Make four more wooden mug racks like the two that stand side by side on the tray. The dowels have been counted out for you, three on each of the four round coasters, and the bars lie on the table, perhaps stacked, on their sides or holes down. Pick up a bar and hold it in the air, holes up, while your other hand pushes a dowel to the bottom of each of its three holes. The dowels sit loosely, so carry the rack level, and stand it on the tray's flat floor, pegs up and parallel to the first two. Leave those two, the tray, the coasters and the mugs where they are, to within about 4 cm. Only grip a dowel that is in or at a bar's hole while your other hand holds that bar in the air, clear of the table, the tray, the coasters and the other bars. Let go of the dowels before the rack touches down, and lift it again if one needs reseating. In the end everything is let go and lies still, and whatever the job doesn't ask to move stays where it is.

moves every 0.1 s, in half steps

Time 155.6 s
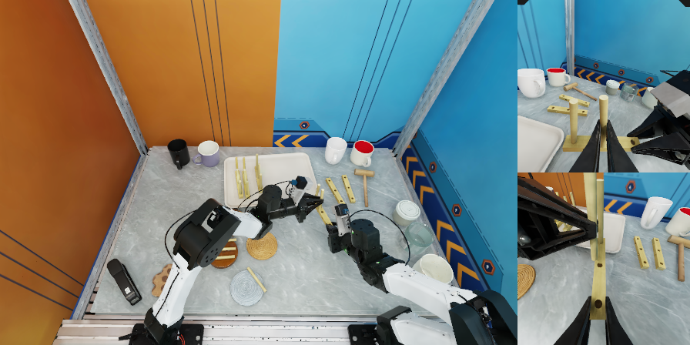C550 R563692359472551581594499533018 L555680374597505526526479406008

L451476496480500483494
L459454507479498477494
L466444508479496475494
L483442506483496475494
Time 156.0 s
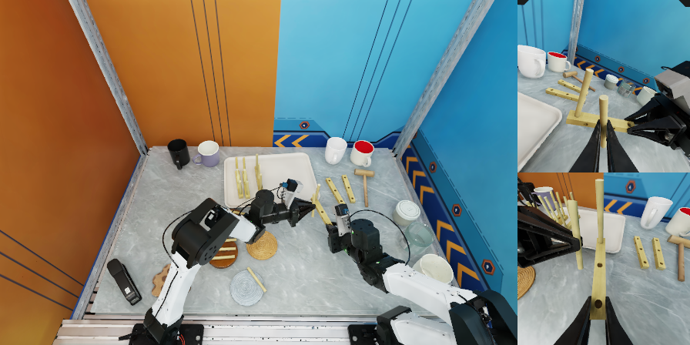C550 R563692359472551581594499533018 L550684373596506526526463411008

L491448504486498476494
L501448506492498479494
L506456508496498484494
L508464507501496488494
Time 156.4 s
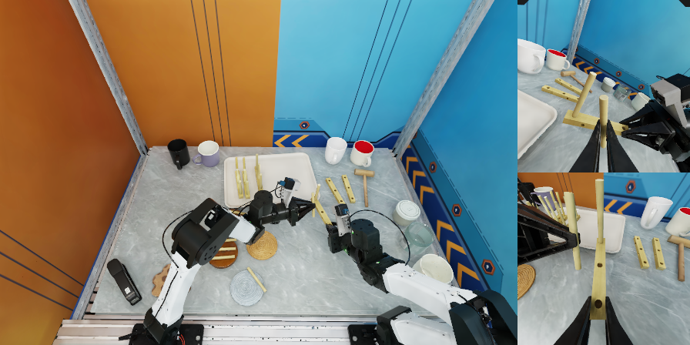C550 R563692359472551581594499533018 L550682373597503526524455414008

L512468510504496489494
L516470510506496490494
L521470510506496490494
L515470513506496490494
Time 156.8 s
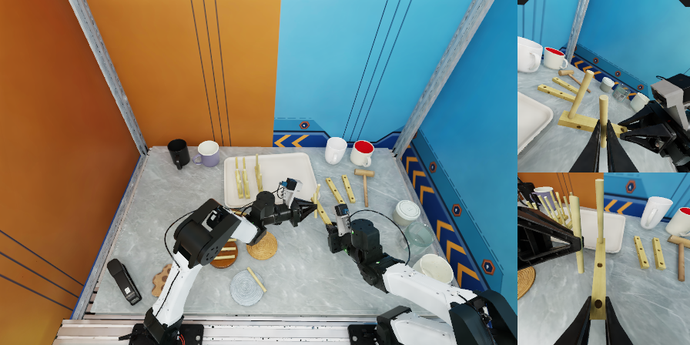C550 R563692359472551581594499533018 L552683372597502525524454415008

L509468513507496492493
L504468516507496492493
L503468514507496492494
L503468514507496492493
L503468514507496492494
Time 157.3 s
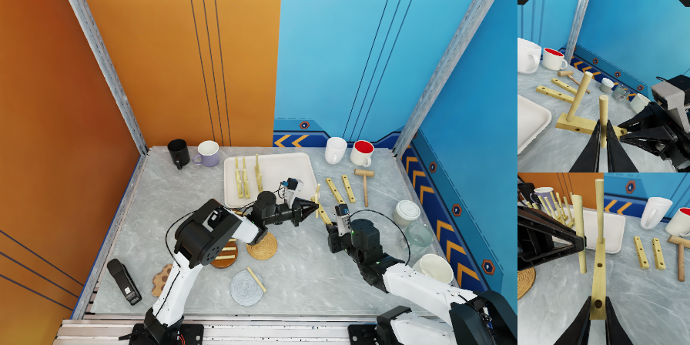C550 R563692359472551581594499533018 L552682373597501526523454414008

L502472513507496492494
L500480509504496494493
L498490505
L499496503
